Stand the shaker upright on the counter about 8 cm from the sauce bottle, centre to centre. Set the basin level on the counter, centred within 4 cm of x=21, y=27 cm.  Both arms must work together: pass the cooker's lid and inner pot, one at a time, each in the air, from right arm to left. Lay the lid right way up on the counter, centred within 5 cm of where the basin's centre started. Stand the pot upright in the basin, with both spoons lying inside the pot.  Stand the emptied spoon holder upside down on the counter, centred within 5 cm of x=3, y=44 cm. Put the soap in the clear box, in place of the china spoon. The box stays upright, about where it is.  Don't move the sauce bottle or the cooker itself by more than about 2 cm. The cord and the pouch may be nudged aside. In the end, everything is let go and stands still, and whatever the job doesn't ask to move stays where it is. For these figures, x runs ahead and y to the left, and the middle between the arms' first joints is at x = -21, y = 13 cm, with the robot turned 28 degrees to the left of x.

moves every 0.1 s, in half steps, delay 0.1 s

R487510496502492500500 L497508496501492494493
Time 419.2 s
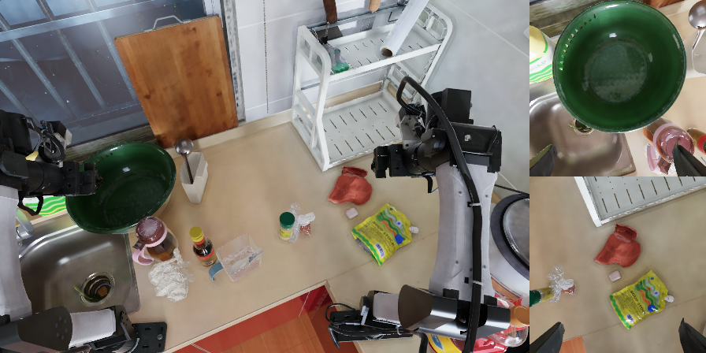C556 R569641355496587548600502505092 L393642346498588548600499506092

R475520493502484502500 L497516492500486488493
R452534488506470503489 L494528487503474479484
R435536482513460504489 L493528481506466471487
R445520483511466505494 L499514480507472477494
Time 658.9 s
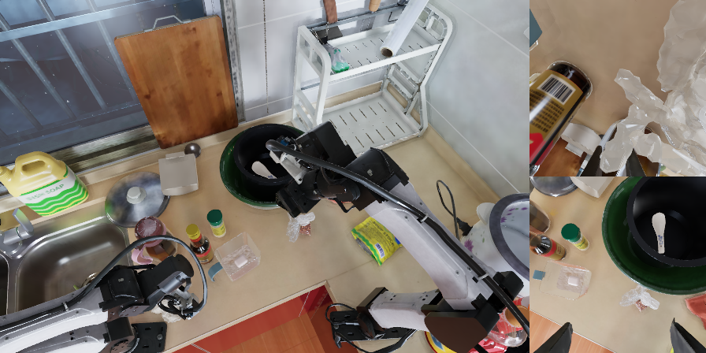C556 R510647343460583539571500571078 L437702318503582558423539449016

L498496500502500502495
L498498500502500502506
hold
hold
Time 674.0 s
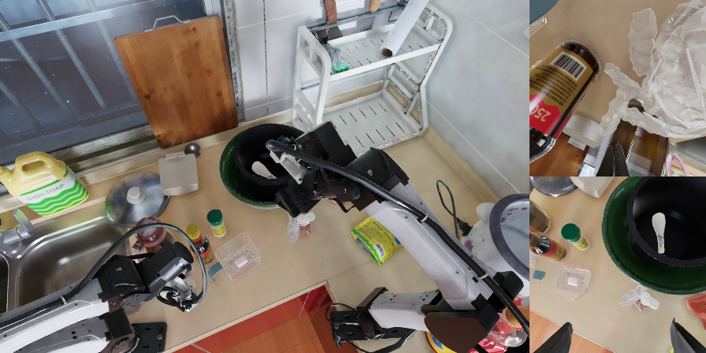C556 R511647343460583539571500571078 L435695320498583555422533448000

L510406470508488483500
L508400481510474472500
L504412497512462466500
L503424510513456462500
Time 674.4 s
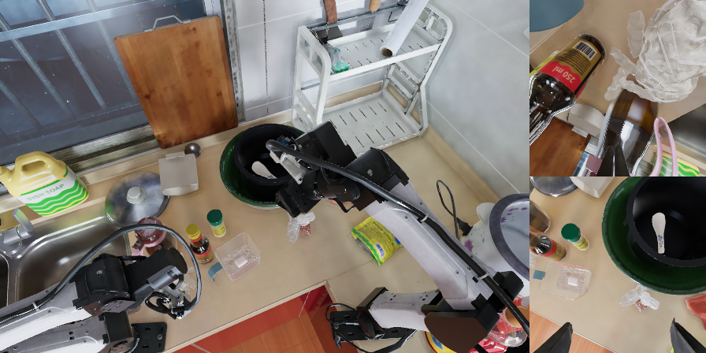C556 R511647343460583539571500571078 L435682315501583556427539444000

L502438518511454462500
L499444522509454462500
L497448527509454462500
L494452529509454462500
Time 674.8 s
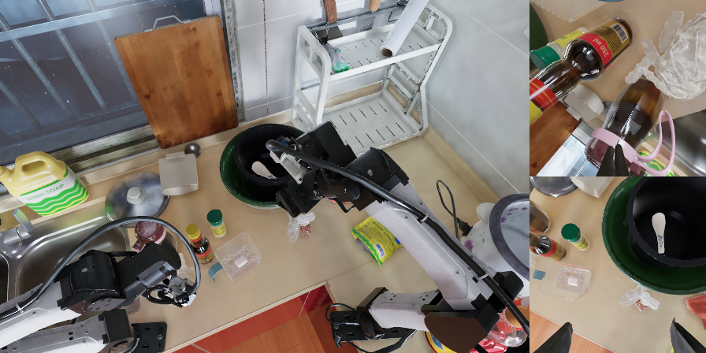C556 R511647343460583539571500571078 L435676317502581559445550433000

L496454531509454462500
L498454533509454461500
L501456536507456461500
L501460538507456461500
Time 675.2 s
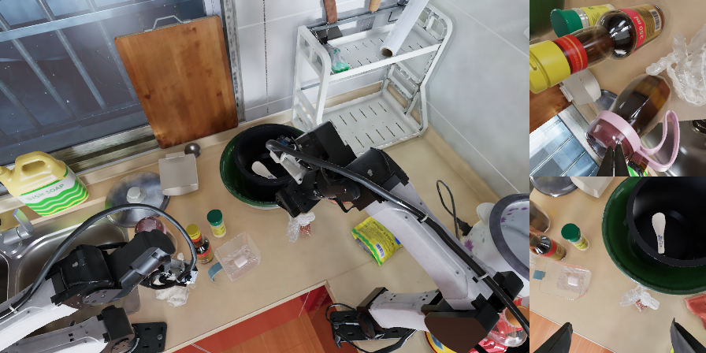C556 R511647343460583539571500571078 L433672321501578562471560425000

L503464540505458461510
L503468540505458461510
L504472544505460461524
L504474546503460461517
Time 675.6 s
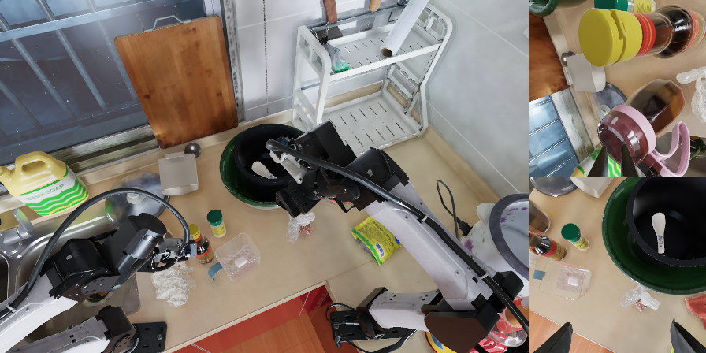C556 R511647343460583539571500571078 L432669329501576565503565424017

L502476548503460461526
L505478550503460461518
L505482554505460461527
L505486556505458461519
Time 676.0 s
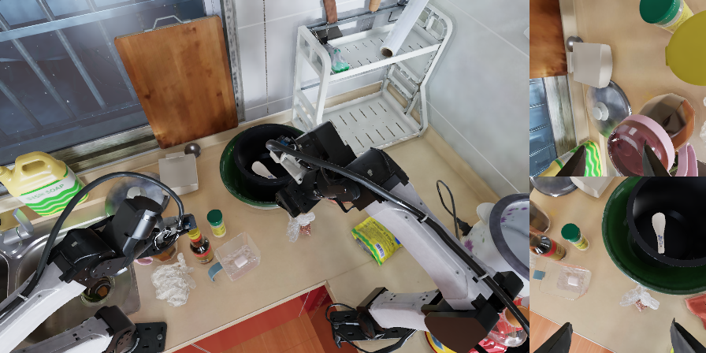C556 R511647343460583539571500571078 L431668336500575566526564428047

L504490560505458461527
L502494564503458461518
L503496566505458463509
L503498568505458463500
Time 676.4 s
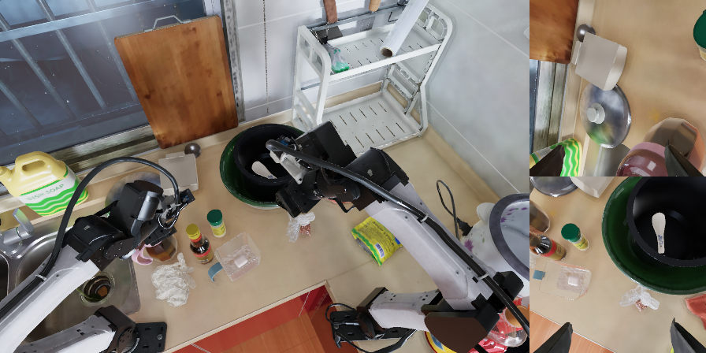C556 R511647343460583539571500571078 L430670345497574567552559437078

L503498570505458461500
L501500572505456461500
L504502574507456461500
L504504574507456463500
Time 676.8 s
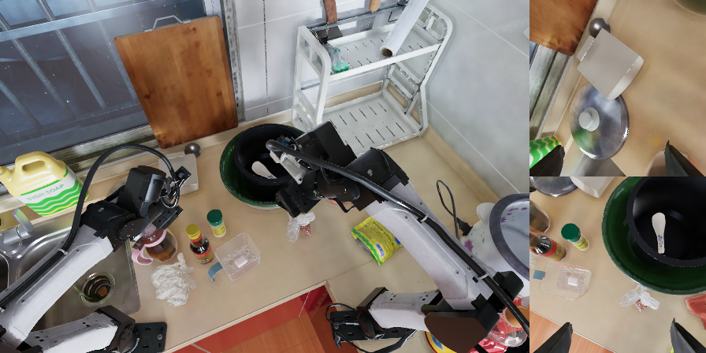C556 R511647343460583539571500571078 L430674358495573568575548454079

L502508576507456463500
L500508579509456462500
L498510579509456462500
L498512579509454462500
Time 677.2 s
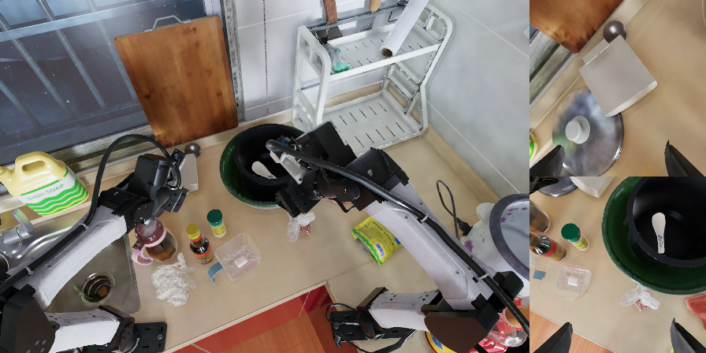C556 R511647343460583539571500571078 L429678369492572569590535473079

L501516583509454462500
L501518585509454464500
L498518579508456467500
L497514571508460471500
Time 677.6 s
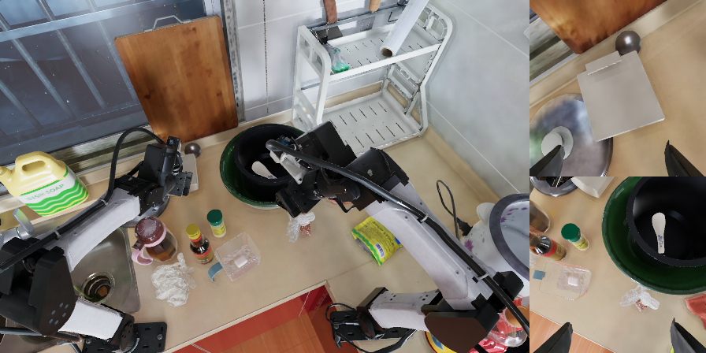C556 R511647343460583539571500571078 L429683379490572568597522491079

L496506563511464474500
L498498545510474483500
L497496539508478485500
L497494539507478489500
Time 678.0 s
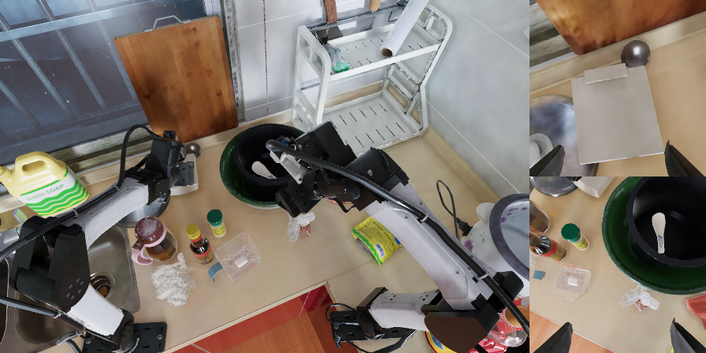C556 R511647343460583539571500571078 L429687387488572568599510506079

L496496543507480489500
L495498537507482491500
L494498533507482493500
L496496533505484493500
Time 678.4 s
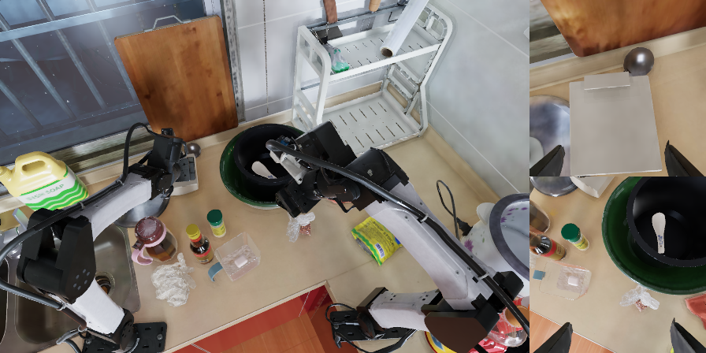C556 R511647343460583539571500571078 L428689390487572568599505513079

L496494535505484493500
L496494535507484493500
L497494527505488495500
L497492521504490497500
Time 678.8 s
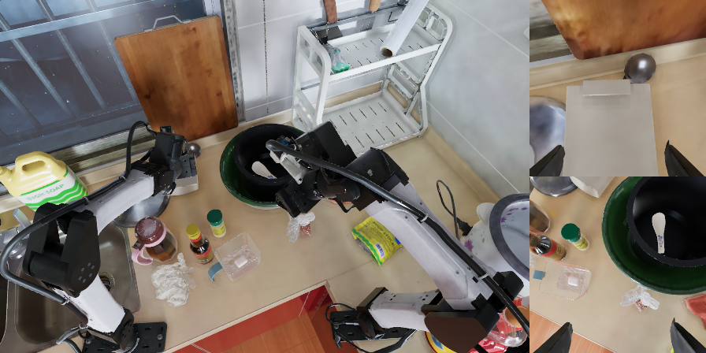C556 R511647343460583539571500571078 L428690393486572568598502518079

L496488519504492499500
L496488519504492499500
L496492517504494501500
L496492517504494501500
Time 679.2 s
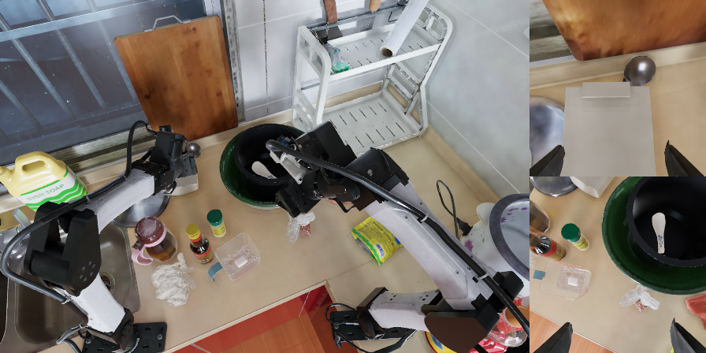C556 R511647343460583539571500571078 L428689393486572568598501519079

L496494515502494502500
L496494515502494502500
L496494515504494501500
L496494515504494501500
L496494515502494502500
L496496515502494502500
L496494515502494502500
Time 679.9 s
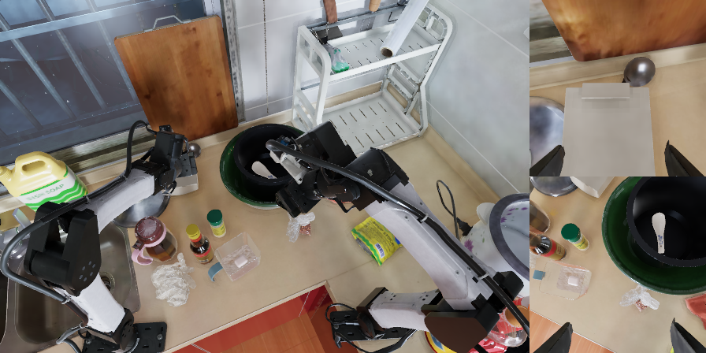C556 R511647343460583539571500571078 L428689393486572568598501519079

L496494515502494502500
L496494515502494502500
L496494515502494502500
L488508530502494502500
L481522539502494502500
L476534546
L477534543
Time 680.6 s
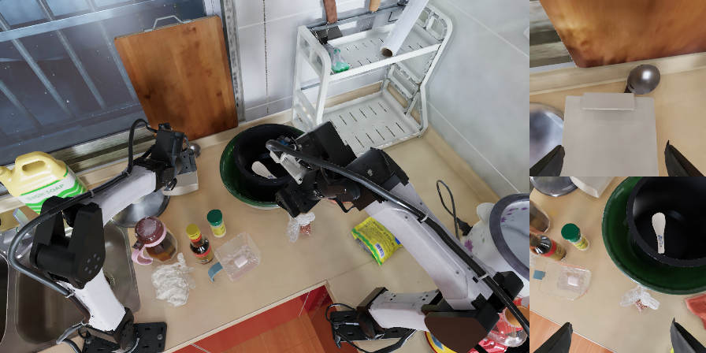C556 R511647343460583539571500571078 L426692397484571568598501522079

L488520532
L495512527
L501510526
L502512528
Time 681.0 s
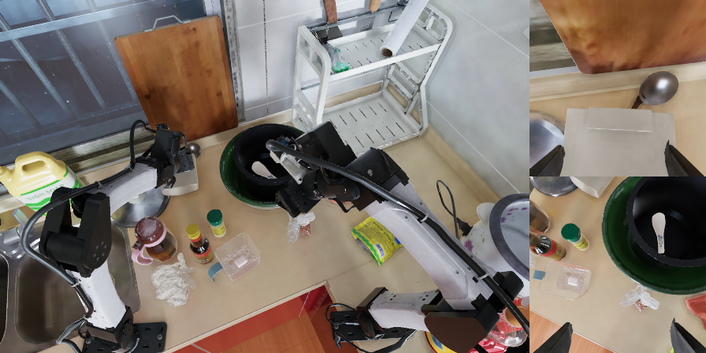C556 R511647343460583539571500571078 L423696402482571568597501524079

L501518526
L501516524
L503512522
L505510520
